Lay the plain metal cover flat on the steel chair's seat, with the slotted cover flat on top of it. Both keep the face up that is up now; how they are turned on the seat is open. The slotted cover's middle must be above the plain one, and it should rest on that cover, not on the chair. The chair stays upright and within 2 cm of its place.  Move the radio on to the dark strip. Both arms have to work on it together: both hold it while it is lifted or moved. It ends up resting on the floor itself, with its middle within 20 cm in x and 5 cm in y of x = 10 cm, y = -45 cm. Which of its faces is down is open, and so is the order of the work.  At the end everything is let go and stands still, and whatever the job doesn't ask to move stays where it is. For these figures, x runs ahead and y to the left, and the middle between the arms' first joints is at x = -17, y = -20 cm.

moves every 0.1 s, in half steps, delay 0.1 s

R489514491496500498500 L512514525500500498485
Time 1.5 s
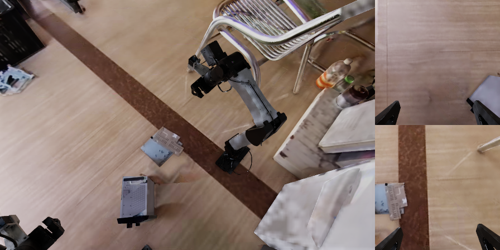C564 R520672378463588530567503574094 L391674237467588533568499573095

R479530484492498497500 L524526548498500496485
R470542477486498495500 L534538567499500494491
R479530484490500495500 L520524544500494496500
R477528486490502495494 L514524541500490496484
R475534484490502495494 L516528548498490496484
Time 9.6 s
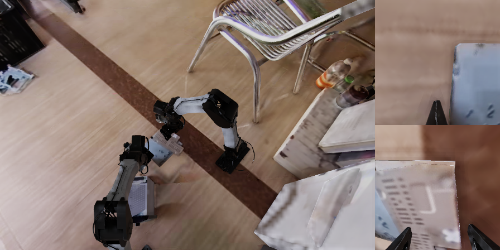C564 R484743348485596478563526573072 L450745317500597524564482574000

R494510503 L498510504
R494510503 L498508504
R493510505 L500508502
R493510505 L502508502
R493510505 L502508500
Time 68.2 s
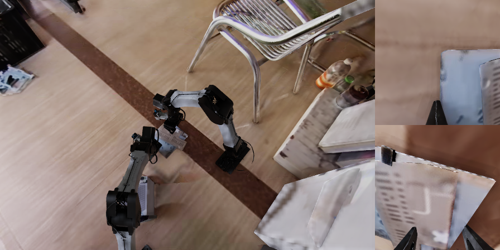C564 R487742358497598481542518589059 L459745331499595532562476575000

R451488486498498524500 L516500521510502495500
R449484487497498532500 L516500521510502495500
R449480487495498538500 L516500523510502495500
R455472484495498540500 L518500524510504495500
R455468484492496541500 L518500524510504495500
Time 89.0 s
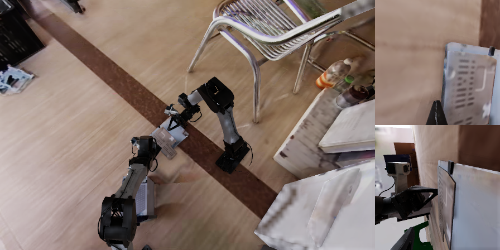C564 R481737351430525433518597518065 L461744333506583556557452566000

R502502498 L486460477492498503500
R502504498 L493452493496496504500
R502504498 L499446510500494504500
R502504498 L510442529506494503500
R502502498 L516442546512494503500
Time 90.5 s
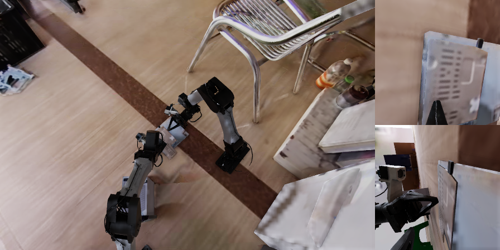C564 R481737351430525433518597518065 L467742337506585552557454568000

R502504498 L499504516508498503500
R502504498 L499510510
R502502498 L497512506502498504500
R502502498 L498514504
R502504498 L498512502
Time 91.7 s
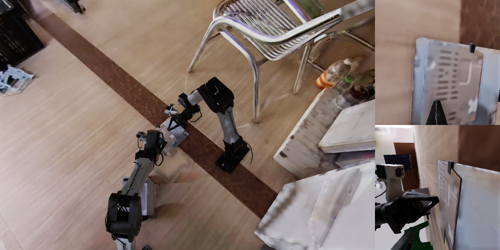C564 R481737351430525433518597518065 L467741340504582557557452566000

R502504498 L499512494
R504504498 L499512492
R502504498 L499512492
R502502498 L499512492
R504504498 L501512492
R502504498 L505514492492498499500
R502502498 L510514495492496499500
R502504498 L516514497492498499500
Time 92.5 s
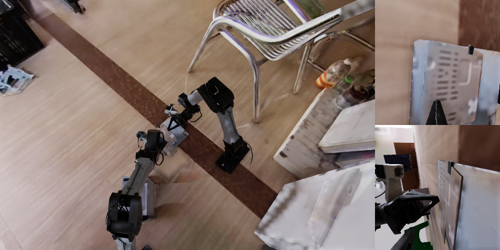C564 R481737351430525433518597518065 L467741341503582557557451566000

R502502498 L522514496490498499500
R502502498 L529514494490500499500
R502504498 L533512495490502499500
R502504498 L533512493490504497500
R502504498 L527514490490504497500
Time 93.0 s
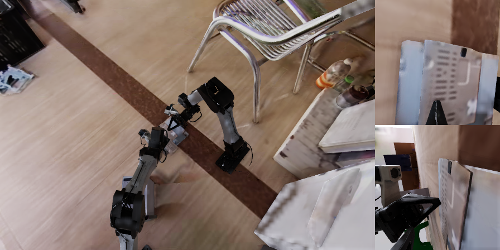C564 R481737351430525433518597518065 L470741344500582558556453568000

R502502498 L525514490490504495500
R502502498 L527512490492504495500
R502502498 L527512490492506495500
R502502498 L529510492492506495500
R502504498 L531508495494508495500
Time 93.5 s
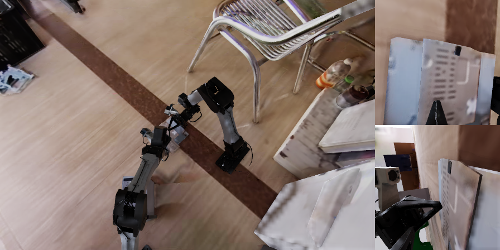C564 R481737351430525433518597518065 L471741345499582558556453568000

R502504498 L527510492495508493500
R502502498 L523510488493506493500
R502502498 L519510488493506493500
R502502498 L519510488493506493500
R502502498 L521510488493506493500
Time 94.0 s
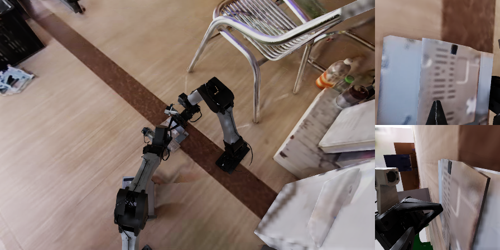C564 R481737351430525433518597518065 L473740346499581558557453567000

R502504498 L519510488493506493500
R502504498 L519510488492506495500
R502502498 L517510487494506495500
R502502498 L515510487494506495500
R502504498 L515510487494506495500
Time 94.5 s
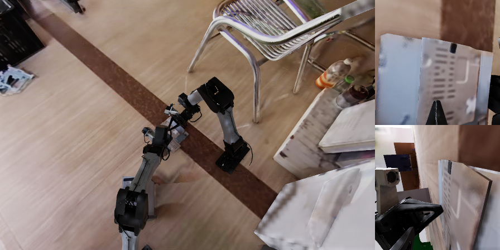C564 R481737351430525433518597518065 L473740346501582558557452567000

R502502498 L513510487494504497500
R502502498 L511510487494504497500
R502502498 L511510487494504497500
R502504498 L511510487494504497500
R502504498 L511510487494504497500
R502502498 L509510487494504497500
R502502498 L509510487494504497500
R502502498 L509510487494504499500
R502504498 L509510487494504499500
R502502498 L509510487494504499500
R502502498 L509510487494504499500
R500502500500500496486 L509510487494504499500
R498500500500500496486 L509508487494504499500
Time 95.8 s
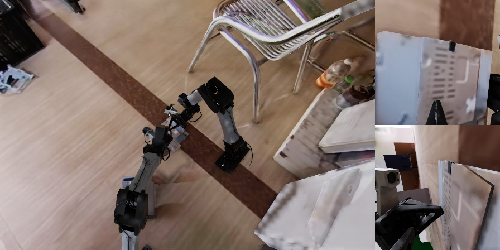C564 R481737351430526433519596518062 L474740346502582558557452567000

R498494500498502500477 L509506487494504499500
R496486500496502502485 L507506487494504499500
R496480498493502505477 L507504487494504499500
R494472497491500507485 L505502486494502499500
R494472497489502507477 L505502486494502499500
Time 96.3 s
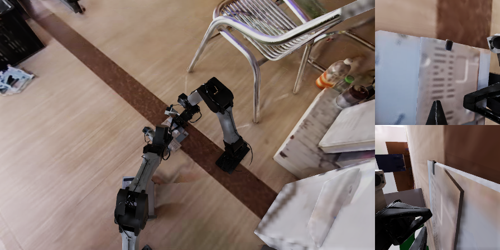C564 R482741352432532434522595522027 L475738347503581559556450566000

R494472497489502507484 L504514480490502501500
R494472497490502505477 L504518478490502501500
R498484498492502497479 L504524476488502501500
R500488498492502495480 L504526474488504501500
R500490498495502493481 L504526474488504499500
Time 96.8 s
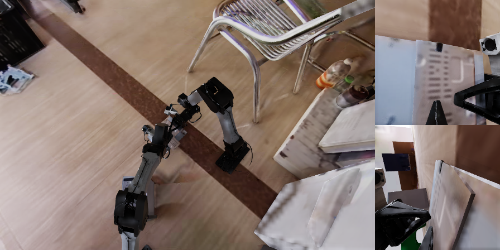C564 R481738352430526434517596521019 L474736348502580560556449565000

R502492498495502493482 L506528474486504499500
R502494498495502492490 L506530474486504499500
R502494498497500492490 L506530474486504499500
R502496498497500492490 L506530474486504499500
R502496498497500494490 L506530474486504499500
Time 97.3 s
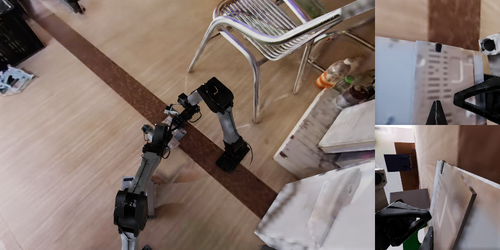C564 R481737352430525434517597519018 L474735348502579561556449565000

R504500498499500494490 L506534472486504499500
R504502498 L506536472486504501500
R506506497501500494488 L506536472486504501500
R502500500502500504492 L499520484492502501500
R502500500502500504492 L499520484492502501500
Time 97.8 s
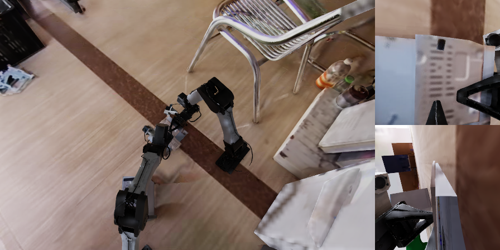C564 R481737351431527433521596517008 L475737347503581559557450566000

R502500500502500504492 L499520484492502501500
L499520484492502501500
L499520484492502501500
L499520484492502501500
L499520484492502501500
L499520484492502501500
L497520484492500501500
L497520484492500501500
L497518486492500501500
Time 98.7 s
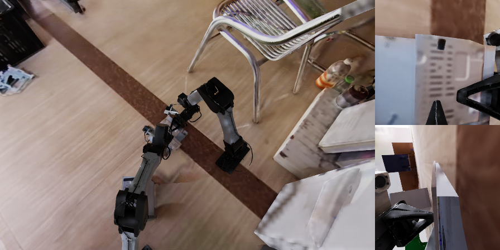C564 R481737351430527433520596518008 L475737346504581558557450566000

L493500483492500501500
L489480483492500501500
R498484504500502500492 L485462483494500503500
R493468507502504500492 L479444484
R493460509504506498492 L468418481
R489452513504506500492 L456394476
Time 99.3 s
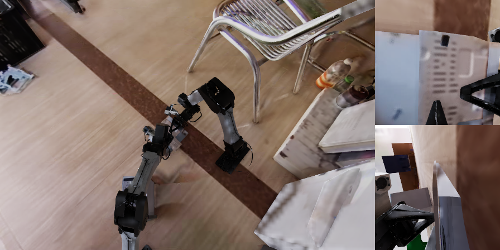C564 R482736351431528434523596517008 L476736344505584554557453567000

R485450515505506507492 L448378477506498505500
R478438526507518511492 L440348479514496503500
R476446526511516515492 L442352497520494504500
R476458526514510519492 L448362516528494504500
R466454541518518520492 L443342513532494505500
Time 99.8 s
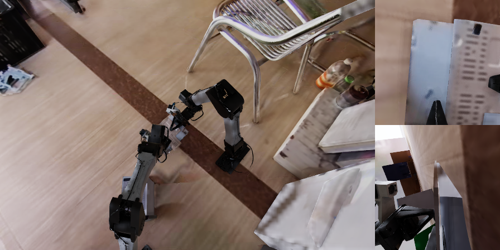C564 R483729350428532438532594511008 L473731334507590542559462571000

R471466536517514518492 L450354520534494503514
R473466534518510520492 L450356526534492503507
R469470535522504522492 L455370534536492503505
R468458543524516520492 L451356510535502511500
R470460542524516520492 L453360510535502511500
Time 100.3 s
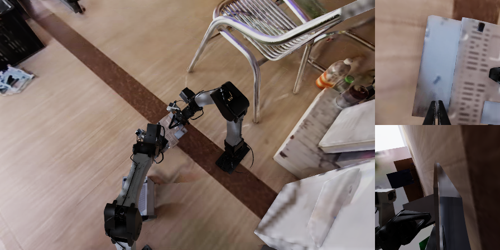C564 R482727352424532443536593505008 L471726331508591541559463571005

R473458538526512522492 L452362516537500511500
R463442551528520521492 L446348499539506515500
R463432557529532517492 L441344469534514521506
R465436551528526519492 L442354475534512519506
R464442547530516523492 L450364500537504515500
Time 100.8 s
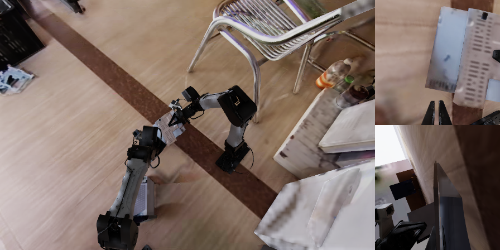C564 R481722354418536454540592501008 L469717324507591541567465565009

R461436553530522521492 L449366487536510519500
R465434553530528519492 L446376469532514523506
R465420555532534523492 L442362451532518525506
R465424551534524527492 L446362475536510521500
R463426553534524527492 L446368479536510521500
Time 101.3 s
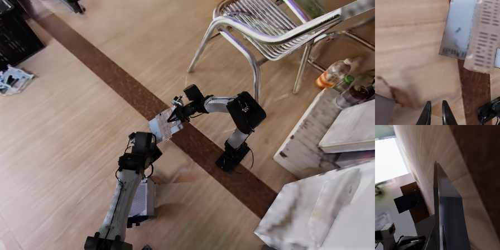C564 R480717357413538468542591495008 L466707314507591541577469556016

R465426553534528527492 L446384469532510523507
R467416553536532529492 L444390449530512525507
R467404555537534531492 L443384443532512525500
R465396561539536534492 L445384439534510523506
R466392563539538536492 L447392437534510523506
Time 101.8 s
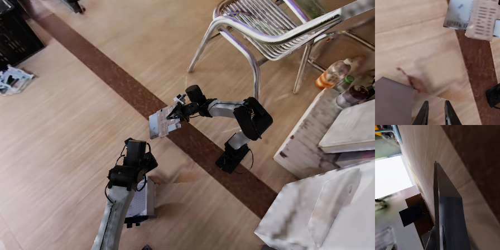C564 R479713360410539483541590489008 L464698302506590542585473545024

R469394561539538534492 L449406435532508523500
R471388562539540536492 L452412434532508523507
R471382562541542536492 L452412434532506521507
R472378564541542536492 L453414436532506521500
R474374564541542536492 L456416434532506521506
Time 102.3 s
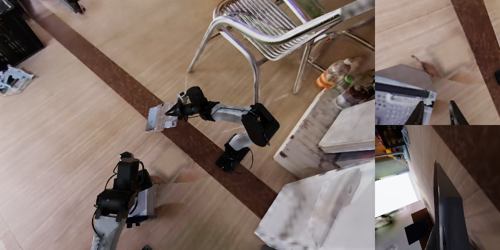C564 R478708363408539502538591484008 L461692284505590543591478534034

R476370566541544538492 L456420432532506523506
R476366564541544538492 L456424432530506523500
R478360564541544540492 L458426430530508521506
R481366559541534540492 L461434458530504519506
R483358559541536540492 L464438453528504519500
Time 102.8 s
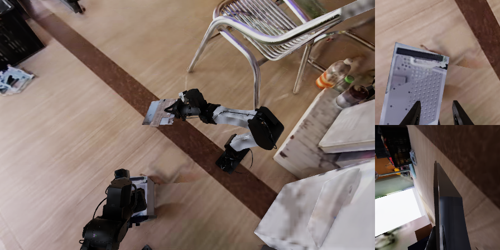C564 R477704366410539521535592480008 L458687268504589545595483525043

R481362555541528540492 L466442477529500517500
R482354551541532542492 L465442465529500517500
R482358549539526540492 L468442481529498515507
R480360544539520540492 L469446491529496513507
R480362542539516540492 L471448506529494511500
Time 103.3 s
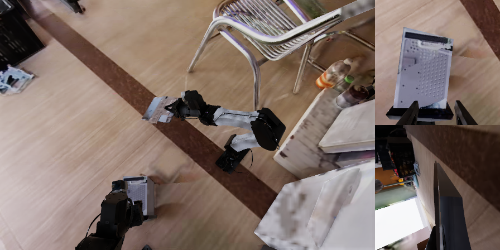C564 R477703369414538533533592479008 L457686259503589545597487520050

R484350545539522540492 L469444483531498513500
R482350543539520540492 L471442485531498513500
R482352541539518540492 L471442489533496513500
R481358538539514540492 L472448504531494511500
R486352541539524540492 L469446483531496513500
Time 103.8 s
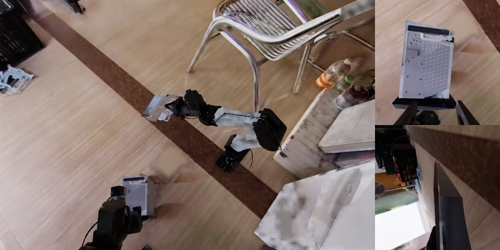C564 R478700370416537539531593479008 L456684255502589545598489517051

R485352539539522540492 L471446485531496513500
R485352539537518539492 L471446491531496511500
R484356541537516539492 L474450504531494511500
R488350543537522539492 L471450487529498513500
R488352541537522539492 L473450490531498513507
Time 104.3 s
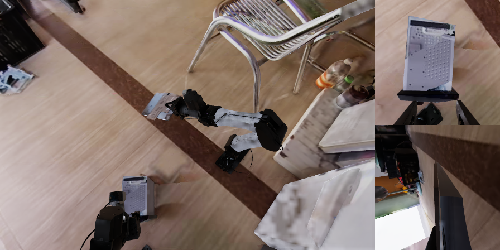C564 R478699371417537543530593479008 L456684251502589545598490515051

R487352537537518541492 L472448494531496511507
R487356535537514541492 L474452504531494511500
R497342538537524539492 L472454481529498513500
R497344538537522539492 L473452484531498513500
R495346536537520539492 L473454490531496513500
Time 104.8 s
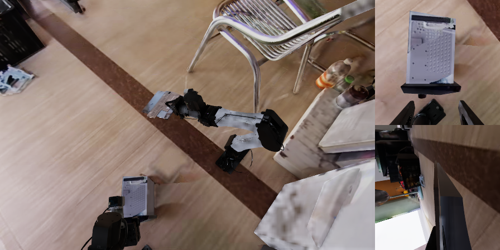C564 R479697372420536548529593479008 L455683247502589545599492512058

R491356535535516539492 L474454504531494511500
R501350538535524537492 L472456481531498513500
R499352536535522537492 L473456486529498513500
R495350534537520539492 L475456490529496513500
R493354534535516541492 L476456502531494511500
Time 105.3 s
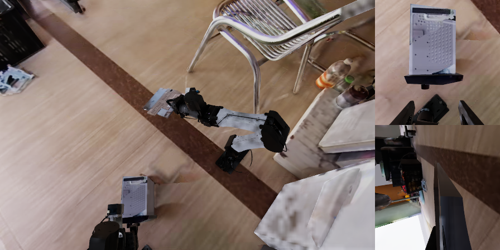C564 R480693373423534554528594480008 L455682241501589546599494509058

R501348534535524539492 L473454486533498513500
R499348534535522539492 L473456490533496511500
R497350532535520539492 L474456494531496511500
R495356534533516539492 L476460504529494509500
R513340533535528539492 L476480494529494511500
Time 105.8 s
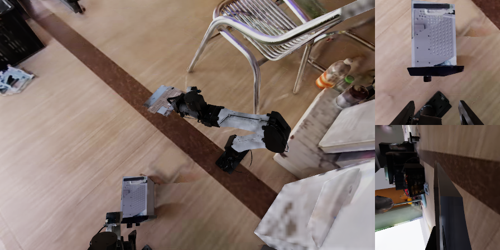C564 R481691374425533557527594481008 L454681237501588547600495507058

R511342533535528539492 L478478498531494509500
R507342533535524539492 L478472502531492509500
R501356532533520539492 L477458514534490507500
R519346534533532537492 L478478500534490507500
R517350532533528537492 L478478500534490507500
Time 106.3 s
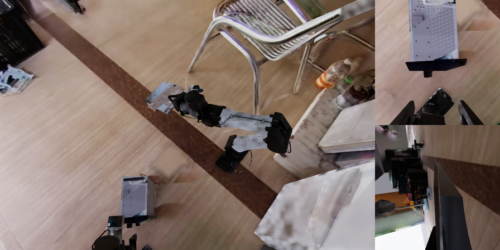C564 R483687374429531563526595482008 L454684234501589546600497504058

R513350529533526539492 L478472504534490505500
R507358531531520539492 L476458518534488505500
R504368528529518537492 L476460518534488505500
R519348530531530537492 L479484512534488505500
R520346528531530539492 L479484514534488503500
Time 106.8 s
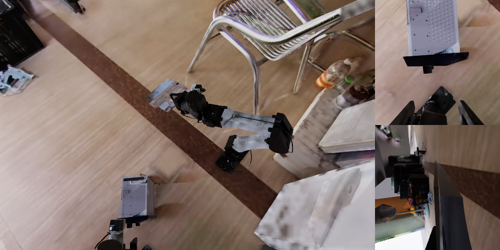C564 R485684375433529568525595483008 L454687232500589545600498503058

R516358525529526539492 L480478516534488503500
R534364527527534534492 L482484521538488501500
R530382525525530530492 L482482521538488501500
R542364524527540531492 L482502517538488501500
R556350525527548533492 L486508519538488501500
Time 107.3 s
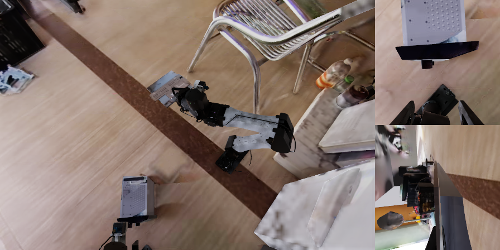C564 R488674377441522577520597488008 L454694229500590544600499503058

R548364524525542530492 L486500523538488501500
R540382524521534530492 L483478529538486501500
R550390522522538528492 L483482531540484500500
R558380521522546526492 L486506527540484500500
R553382517522540528492 L486504523538486497500
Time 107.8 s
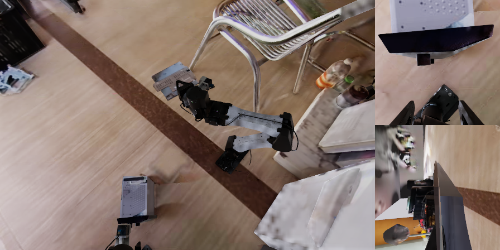C564 R494663379454515588516598491008 L455702227499590544600501501058

R565376516522548528492 L488506525539482495500
R577388513520552524492 L489510529541480494500
R592394502518554522492 L491502531539484495500
R603404495516552520492 L489480535539480491500
R605418491515548517492 L486460541539478489500
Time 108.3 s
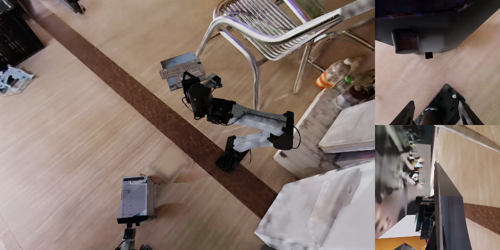C564 R505649380476506597510599496008 L455713224497590544600504499058

R585430493513540517492 L490458541539482489500
R575440493511536517492 L491460539537484491500
R563448491507530515492 L493460538537486491500
R557454491507526515492 L493464534531488493500
R555454491507524515492 L496472526523492494500
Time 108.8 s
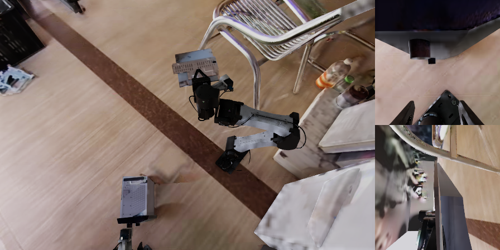C564 R516644378490502600509600499008 L454710227496585552600501505058

R549458492507522517492 L498480520514496497500
R543462494505520514492 L503486512510500499500
R537466495505520514492 L503490506
R533466495505518514492 L504494500
R533466493505518514492
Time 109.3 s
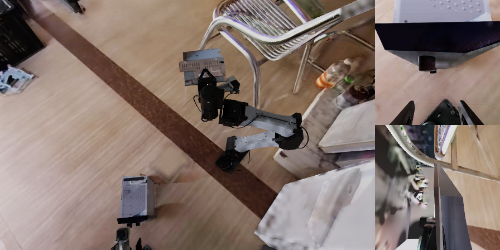C564 R521642376497501600508600499008 L453708229496581558600500508058

R533466495505516514492
R526468496505514514492 L498502496
R522470498505512514492 L498504496
R516472499503510514492 L498504496
R512474499503510514492 L498504496
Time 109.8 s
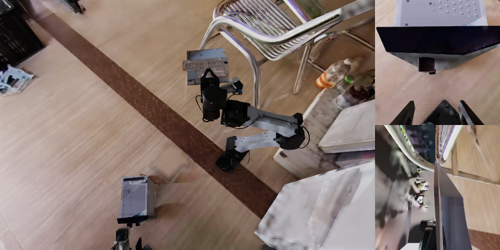C564 R524641376500500600508600500008 L454708230496581559600499508058

R510476499503510514492 L498502496
R508476501503508514492
R508476501503508514492
R506478501503506514492
R504484500503504512492
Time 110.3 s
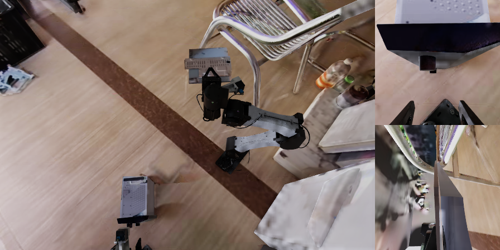C564 R526639376503500600505600500008 L453708229496581558600500508058

R500492500503500508492
R498496500
R494504501
R490510501
R492512501499498494492
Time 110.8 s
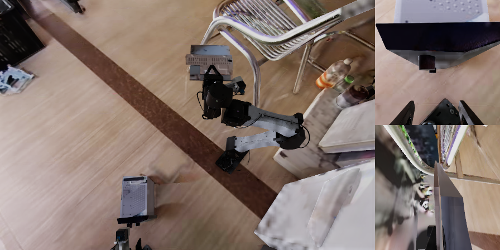C564 R527636376505498600500600502008 L453708229496581558600499508058

R494508499
R496506500
hold
hold
hold
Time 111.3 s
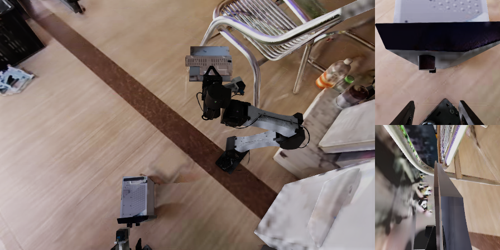C564 R527637376505499600502600501008 L453708229496581558600499507058

hold
hold
hold
hold
R527496516502512502492
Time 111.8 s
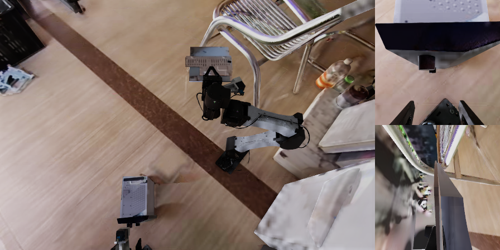C564 R527638376505499600502600501008 L453708229496581558600499507058

R554496531502526502492
R552498531502526500492
R559504533502530498492
R565506536502532498492
R556504531502528498492
R561500533504530500492
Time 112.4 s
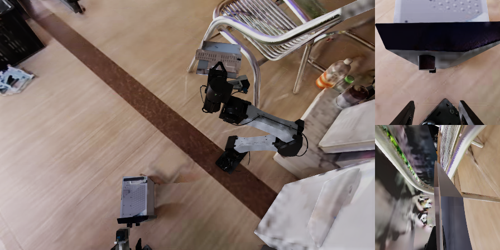C564 R537638383524498597502600501008 L453708229496581558600499507058

R563500536504530500492
R550502530504524498492
R549500536502522498492
R542502546502520498492
R549502559502522498492
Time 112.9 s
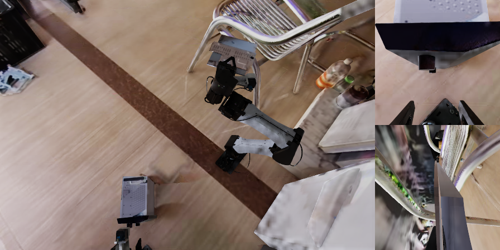C564 R551638390545497589502600503008 L453708229496581558600499507058

R549500562502520500492
R541496564504516502492
R541490564508514505492
R545484560509514507492
R549478559511516509492
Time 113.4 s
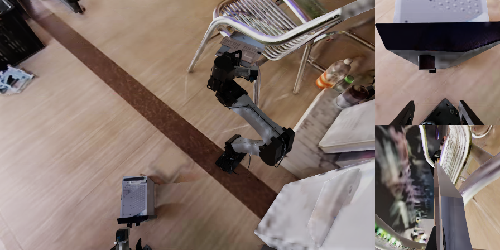C564 R560642404559498581507600497008 L453708229496581558600499507058

R547480558511516509492
R545486556509516507492
R542490550508512505492
R538490544506510505492
R537490541504508504492
